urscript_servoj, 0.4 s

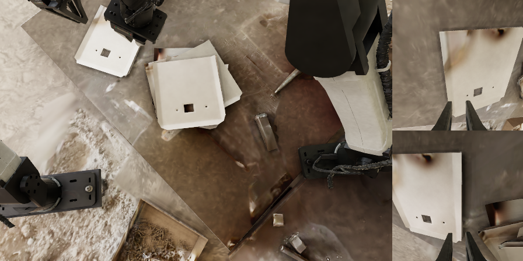R joints 52 136 118 -56 -5 80, 314 105 57, 10 27 -96, -44 -85 -28, 16. L joints -6 125 101 -72 17 23, 384 230 59, -15 -29 -95, -44 -84 33, 17. Camera -10 2 516, 21 -1 -98, -12 -99 -1
servoj([0.9094, 2.3822, 2.0652, -0.9798, -0.0832, 1.3924]) # right
rq_move(211) # right
servoj([-0.1028, 2.1884, 1.7562, -1.2644, 0.3054, 0.3988]) # left
rq_move(209) # left

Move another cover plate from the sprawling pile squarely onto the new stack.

servoj([0.8955, 2.0766, 1.6902, -0.9249, -0.0963, 1.2489]) # right
rq_move(213) # right
servoj([-0.2231, 1.9181, 1.4704, -1.1662, 0.2901, 0.1207]) # left
rq_move(212) # left
